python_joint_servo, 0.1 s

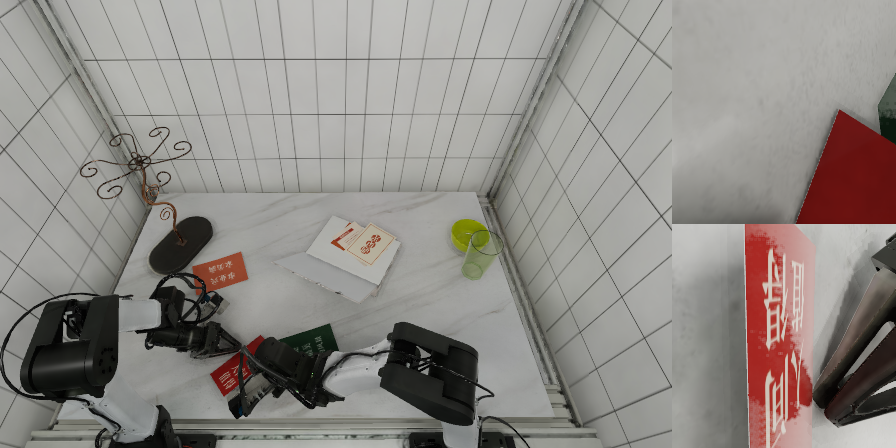R joints 71 108 51 18 6 -71, 169 139 41, 34 70 -63, 49 44 76, 17. L joints 8 98 36 -34 53 14, 221 196 14, 4 -80 -60, -9 -60 80, 8. Camera -116 -53 876, 65 0 -76, 0 -100 0
right.servo_j([1.246, 1.879, 0.896, 0.306, 0.107, -1.245])
right.gripper.move(0.017)
left.servo_j([0.134, 1.702, 0.623, -0.588, 0.929, 0.248])
left.gripper.move(0.008)

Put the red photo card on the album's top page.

right.servo_j([1.249, 1.855, 0.873, 0.416, 0.126, -1.256])
right.gripper.move(0.003)
left.servo_j([0.121, 1.710, 0.601, -0.593, 0.846, 0.253])
left.gripper.move(0.009)
